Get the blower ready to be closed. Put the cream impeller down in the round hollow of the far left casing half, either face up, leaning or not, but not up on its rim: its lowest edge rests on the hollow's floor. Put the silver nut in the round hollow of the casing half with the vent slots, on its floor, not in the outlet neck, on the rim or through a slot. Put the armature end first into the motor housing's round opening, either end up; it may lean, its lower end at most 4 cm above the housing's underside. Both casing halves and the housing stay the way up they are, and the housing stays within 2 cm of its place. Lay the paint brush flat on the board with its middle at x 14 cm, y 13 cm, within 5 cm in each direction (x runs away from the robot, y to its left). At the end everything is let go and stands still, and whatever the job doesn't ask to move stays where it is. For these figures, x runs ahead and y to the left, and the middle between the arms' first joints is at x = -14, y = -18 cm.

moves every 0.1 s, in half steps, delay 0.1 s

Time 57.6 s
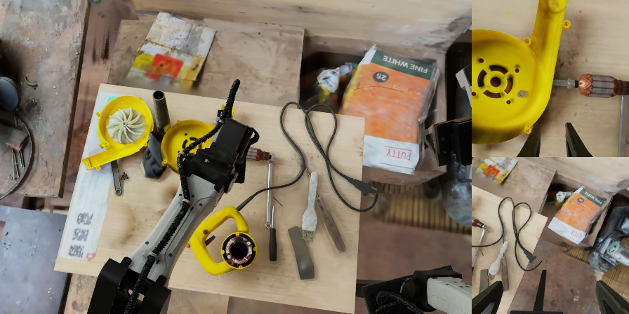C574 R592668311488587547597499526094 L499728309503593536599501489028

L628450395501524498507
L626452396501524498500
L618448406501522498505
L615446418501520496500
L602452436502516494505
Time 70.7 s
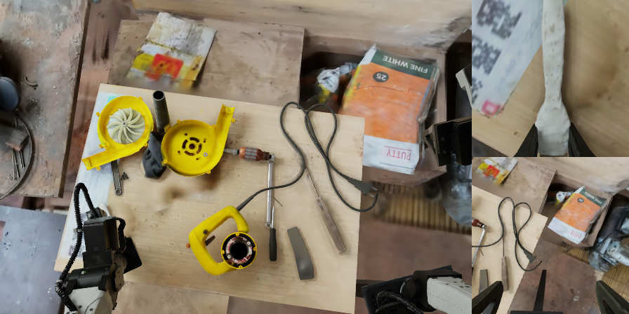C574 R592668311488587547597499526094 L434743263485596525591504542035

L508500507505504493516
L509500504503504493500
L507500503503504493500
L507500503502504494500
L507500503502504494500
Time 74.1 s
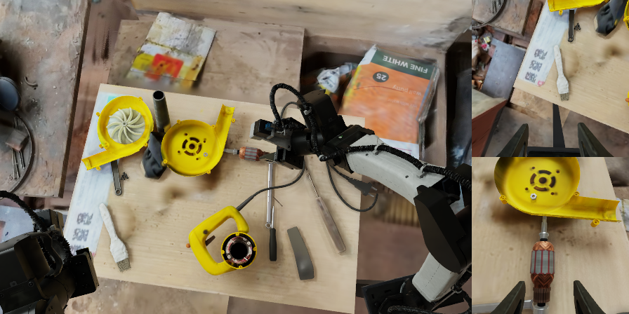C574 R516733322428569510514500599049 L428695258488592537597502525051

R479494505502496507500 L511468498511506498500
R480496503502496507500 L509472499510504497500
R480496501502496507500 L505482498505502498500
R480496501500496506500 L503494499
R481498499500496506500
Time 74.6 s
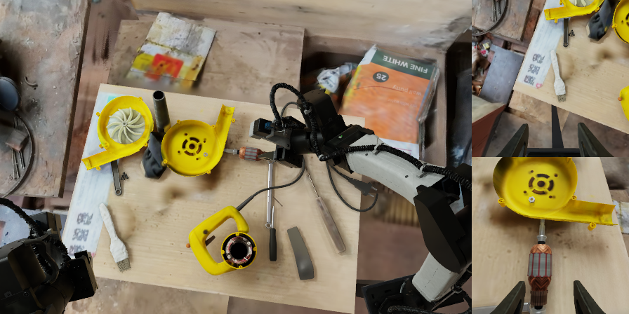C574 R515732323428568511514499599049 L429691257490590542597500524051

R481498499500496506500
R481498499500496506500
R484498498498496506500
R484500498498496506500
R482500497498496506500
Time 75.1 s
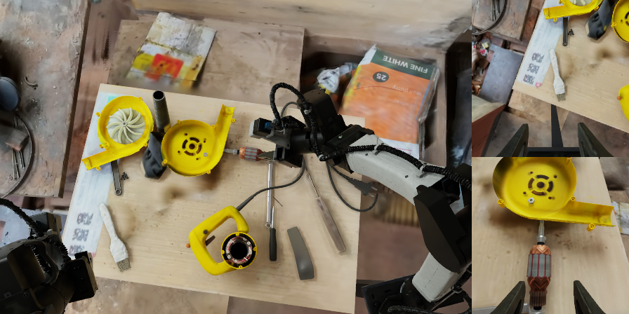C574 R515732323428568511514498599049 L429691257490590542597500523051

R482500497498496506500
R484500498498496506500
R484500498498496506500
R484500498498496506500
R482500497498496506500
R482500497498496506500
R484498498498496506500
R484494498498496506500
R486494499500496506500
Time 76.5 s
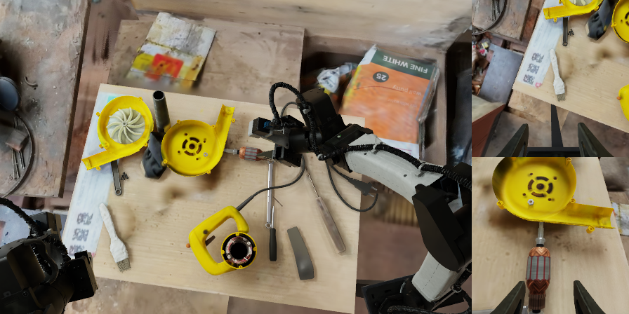C574 R514732323427568511513498599049 L429691257490590541597500523051

R489500496
R488504493
R487510489
R485512488499498504500
R486516486
R489524483
R492528482
R494532483494502500500
R491532484
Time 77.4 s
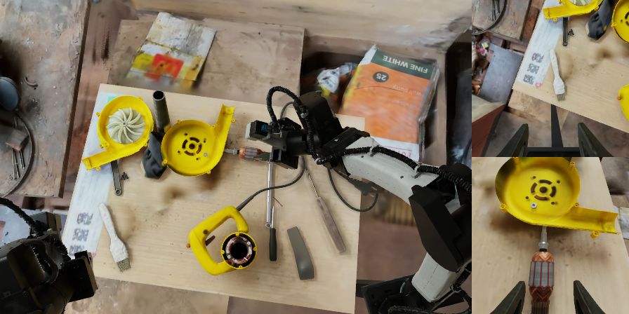C574 R512733322426566511513498599049 L429691257490590541597500523051

R492530486
R494532489
R494532493
R494532493
R494534493
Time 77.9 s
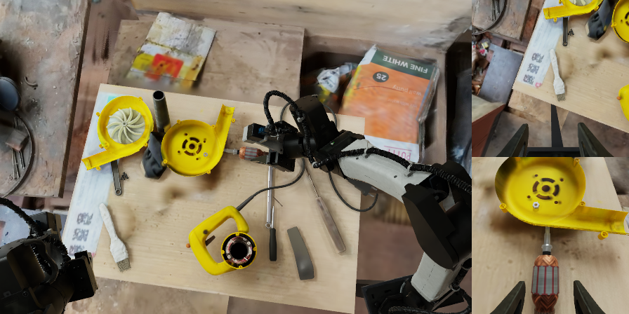C574 R511736321425566511513499599049 L429691257490590541597500523051

R492534493
R493532495
R493532495
R493532495
R495526496
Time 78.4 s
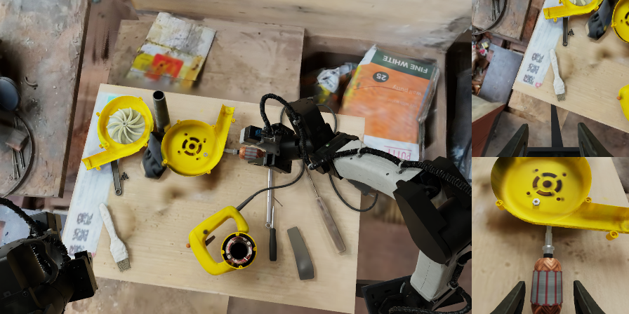C574 R509739321425566510513499599049 L429691257490590541597500523051

R497522497
R499518497
R499518497
R500518496
R500518496
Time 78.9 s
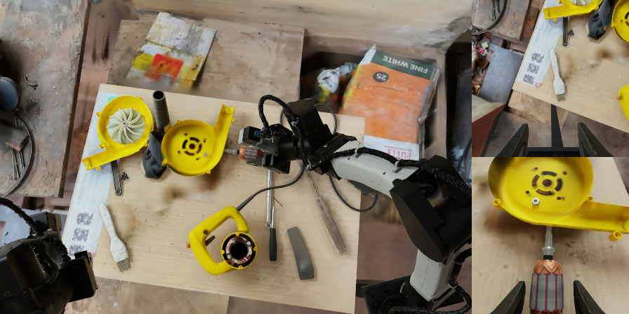C574 R509739321425566510513499599049 L429691257490590541597500523051

R500516496
R501516496
R500516496
R501516496
R500516496
R500518496
R501516496
R501516496
R500516496
R500516496
R500516496
R500516496
R500516496
R501516496
R503512497
R503508497
R503506497
R503506497
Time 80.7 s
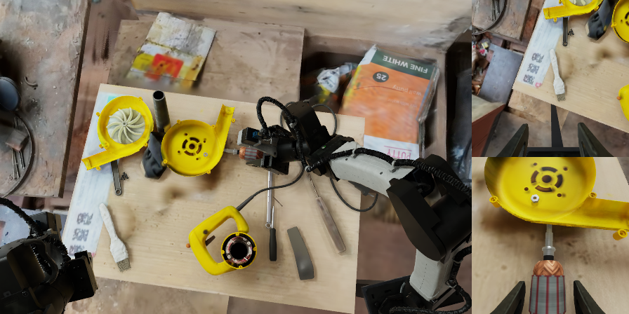C574 R508741321426566511514499599049 L429691257490590541597500523051

R503506497
R503504497
R503506497500500500460
R503506497500500500460
R503506497500500500469
R503506497498500499469
R503506497498500499469
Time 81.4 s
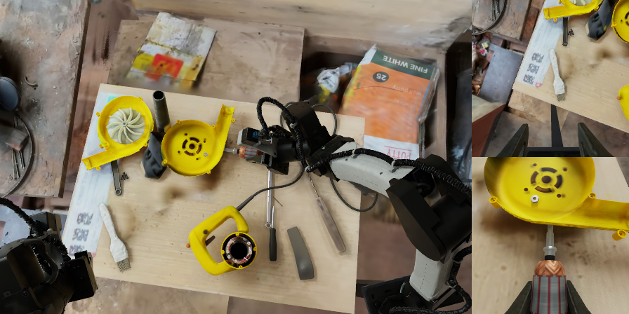C574 R508741321426566511514499599032 L429691257490590541597500523051

R503506497
R503506497
R503506497
R503506497
R503506497
R503506497
R503506497
R503504497
R503504497
R503504497
R503504497
R503504497
R503504497
R503504497
R503504497
R503504497
R503504497
R503504497
R503504497
R501504496
R501504496
R501504496
R501504496
R501504496
R503504497
R510496495497498490490
R517486494496496481490
R531476493496494473490
R542468491496492466490
R551458490501488464490
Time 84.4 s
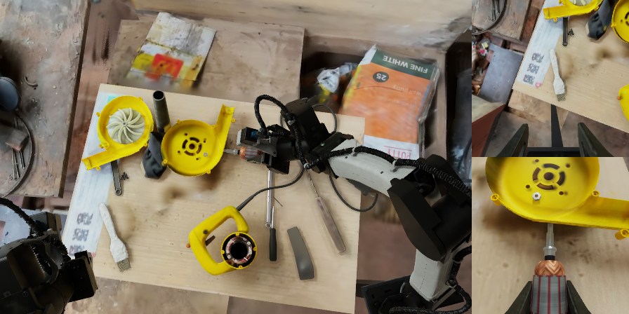C574 R509740320430571507511501599032 L429691257490590542597500523051

R556448487506486464490
R549426489519476462490
R537406493532468463490
R525376497544454463490
R513348499557444464490
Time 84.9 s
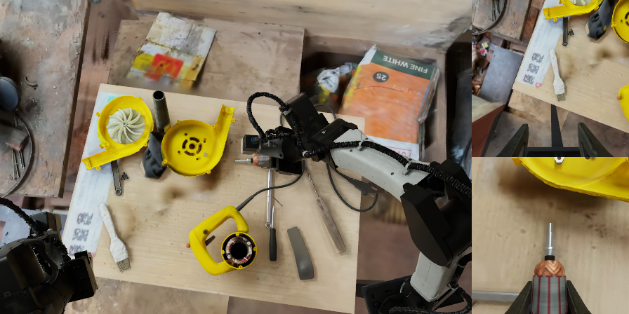C574 R519738316450587499497499600032 L429691257490590542597500523051

R502326494562434466490
R497314490566430468490
R498324482566430468490
R503338475565432465490
R501352458564432463490
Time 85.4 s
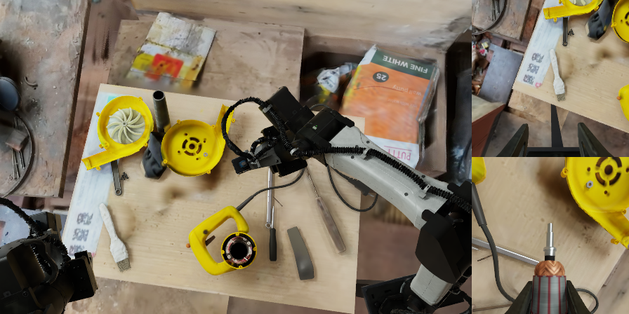C574 R517719312471595509454478586032 L429691257490590542597500523051

R496356449565432465490
R489364434567434466490
R481368426568434468490
R476378418567436470490
R472384416568438473490
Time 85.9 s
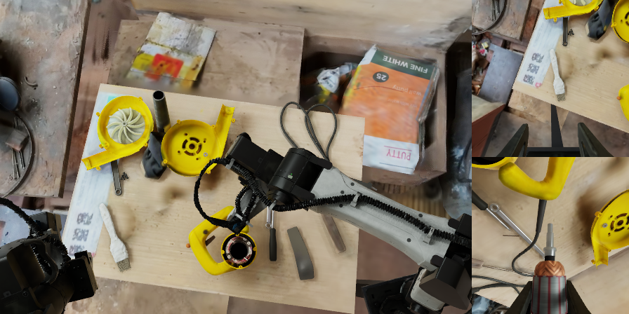C574 R511711292490596526415479548032 L429691257490590542597500523051

R473388419568442475490
R472386423567444477490
R473388436563450481490
R475400448559454480490
R482420463553462480490
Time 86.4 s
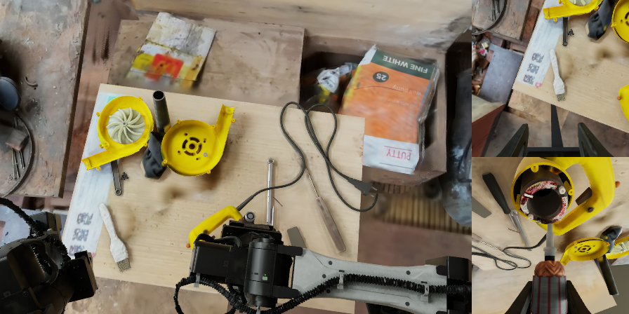C574 R503702269491587548401488504032 L429691257490590542597500523051

R486434475548468480490
R493448491540478490490
R497454503534486496490
R499460514527492502490
R501470520525496503490
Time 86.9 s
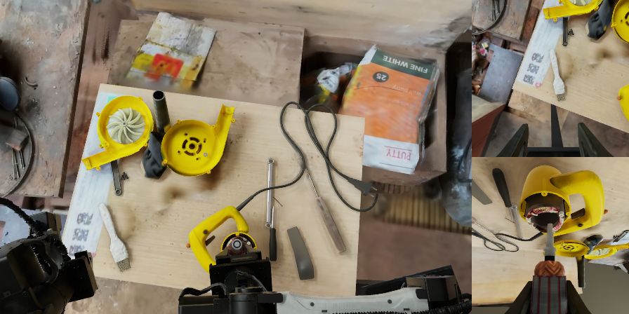C574 R501702262493581558401499488032 L429691257490590542597500523051

R501470520522496504490
R493462519521496508490
R487454516519496512490
R487450516518496514490
R487452516519496512490
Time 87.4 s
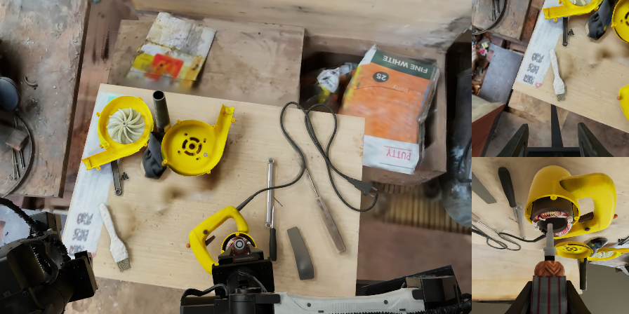C574 R502705263495581559401502488032 L429691257490590542597500523051

R490452515519496512490
R490450515517496511490
R490450515517496511490
R490450515517496511490
R490450515517496511490
R490450515517496511490
R490450515517498511490
R490450515517498511490
R490450515517498511490
R490450515517498511490
R490450515517498511490
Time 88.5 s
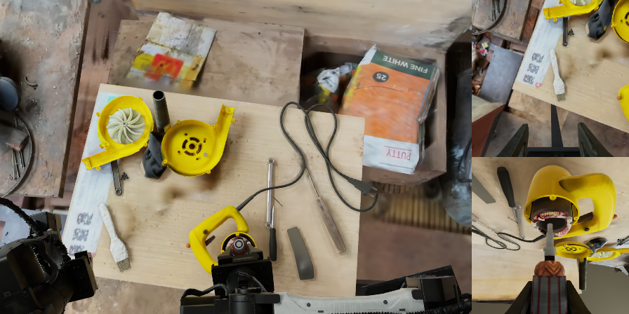C574 R502705263495580559401503488032 L429691257490590542597500523051

R490452513516498513490
R491456512513498511490
R495464509510498508490
R495466509507498509490
R495468507507498509490
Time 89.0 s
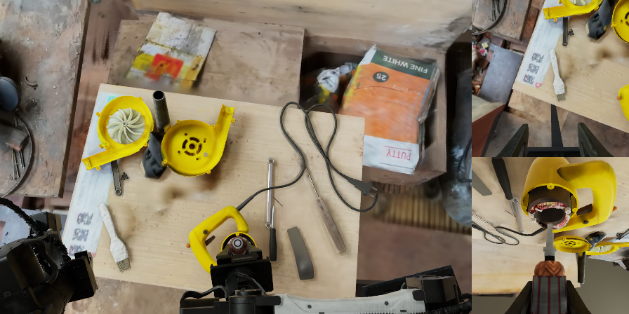C574 R501703264493578563401502487032 L429691257490590542597500523051

R497470507507498509490
R497470507505500508490
R496470505505500508490
R496470505505500508490
R498476506505500508490
R498484506505500508490
R498488506505500508490
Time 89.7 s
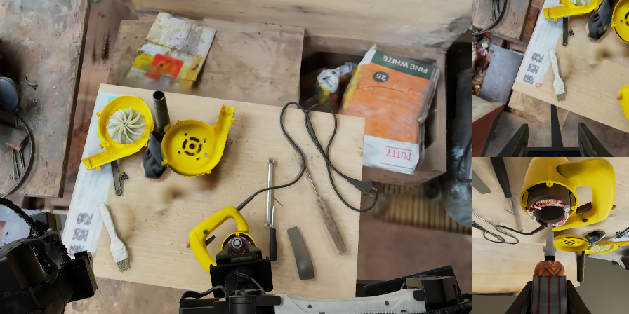C574 R501702264493577563401502487032 L429691257490590542597500523051

R500494506505500508490
R502498505506500507490
R502498505506500507490
R502496507505500508490
R500496506505500508490
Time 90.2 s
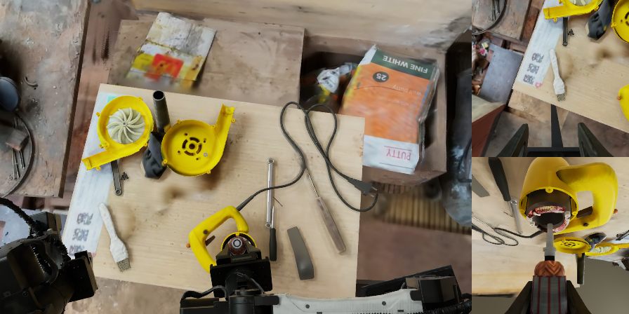C574 R501705264493577563401502487032 L429691257490590542597500523051

R502496507505500508490
R500494506505500508490
R502494507505500508490
R502492507505500508490
R502494507505500508490
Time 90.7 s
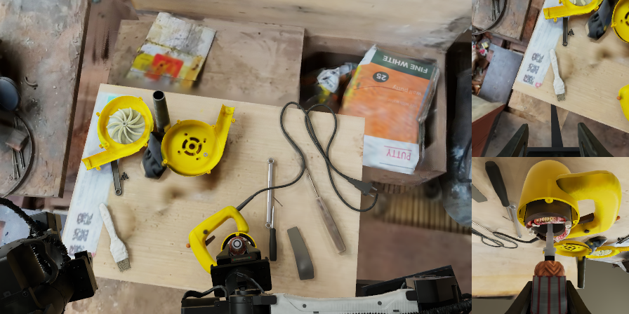C574 R501709264493577563401502487032 L429691257490590542597500523051

R502494507505500508490
R502494507505500508490
R502494507505500508490
R500494506505500508490
R500494506505500508490
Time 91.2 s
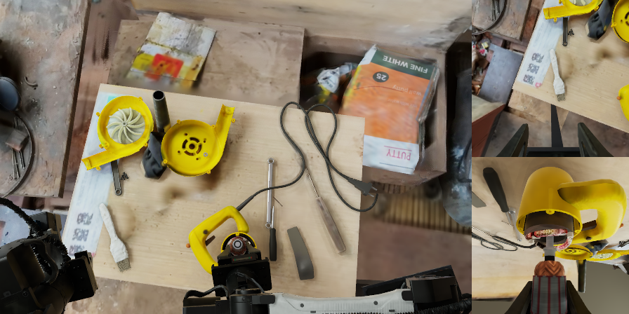C574 R502712264493577563401502487032 L429691257490590542597500523051

R500494506505500508490
R500498506505500508490
R500496506505500508490
R500496506505500508490
R500498506505500508490
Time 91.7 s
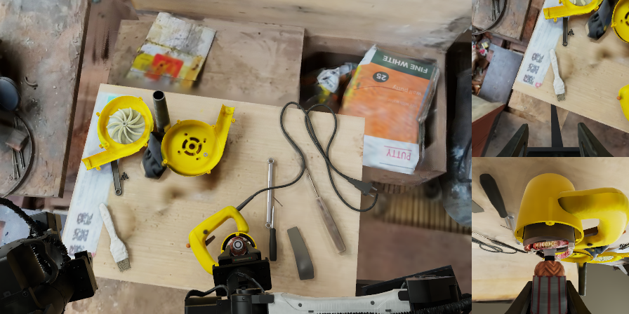C574 R502715264493577563401501487032 L429691257490590542597500523051

R500496506506500507490
R500498506506500507490
R498498506506500507490
R500502506506500507490
R500504506504500506490
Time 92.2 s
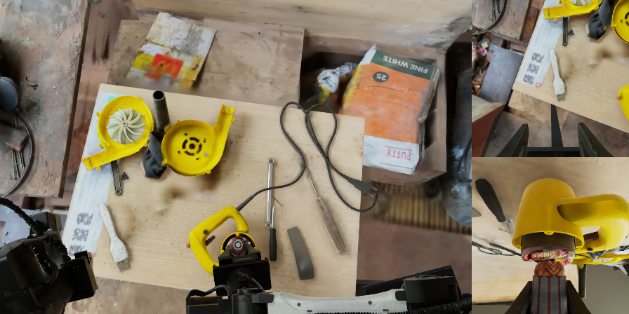C574 R502717264492577563401501487032 L429691257490590542597500523051

R498506506504500506490
R498504506504500506490
R498506506505500504490
R500510506505500504490
R500510506505500504490
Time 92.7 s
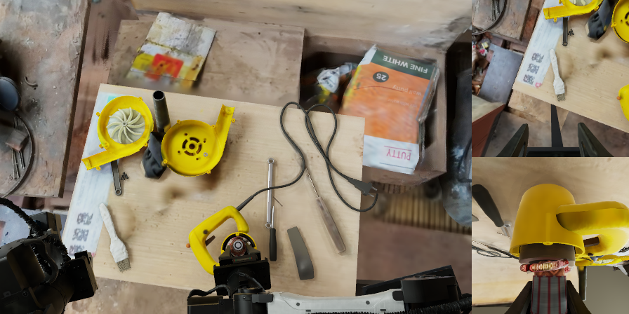C574 R501719264491577563401500487032 L429691257490590542597500523051

R500514506
R498514506
R498514506
R500518506
R500520506
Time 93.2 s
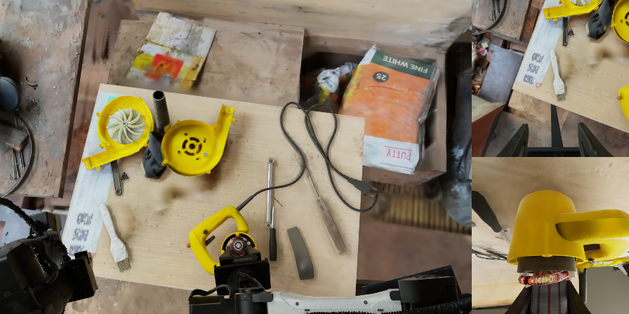C574 R501721264490577563401498487032 L429691257490590542597500523051

R500518506
R500512506
R500510506
R502510505
R502510505
R502510505
R502510505
R502510505
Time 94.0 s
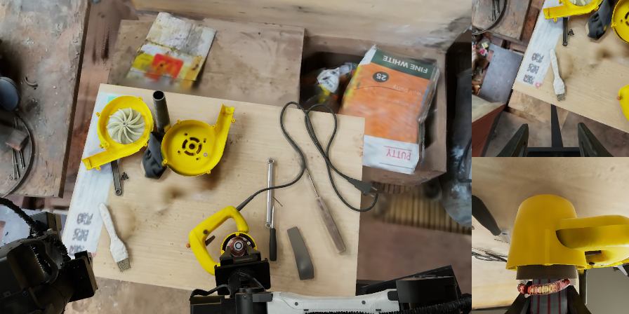C574 R501722264490576564401498487032 L429691257490590542597500523051

R502510505
R502510505
R500506504500500500540
R501502503498500499540
R502502501496500499537
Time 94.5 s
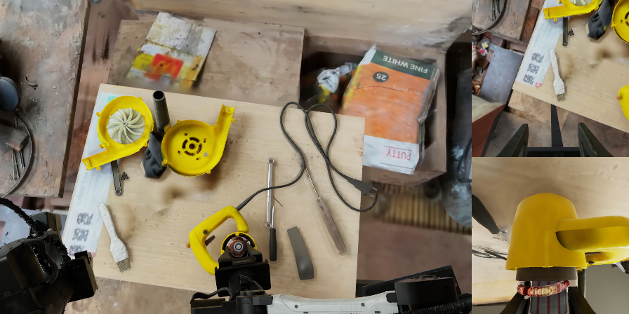C574 R501723264488574566401497486070 L429691257490590542597500523051

R504502501497500497506
R504502500
R504502500
R504502500
R504504500
R504504500
R504504500
R504504500
R506504500495500496500
R506504500
R504502500
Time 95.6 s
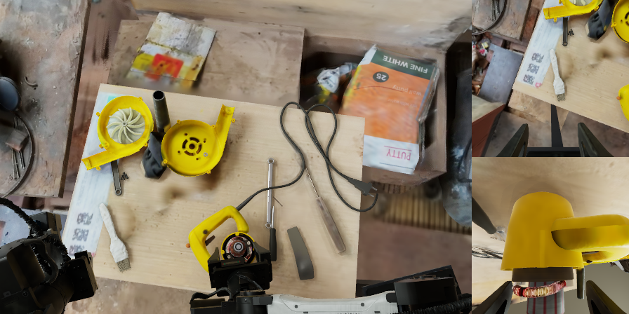C574 R501722265488574566401497485075 L429691257490590542597500523051

R504504500
R504504500
R504504500
R504504500
R504502500
R504502500
R505502498
R503502497
R504502495
R504502495
R504502495
R504502495
R504502495
R505484491
R506466490
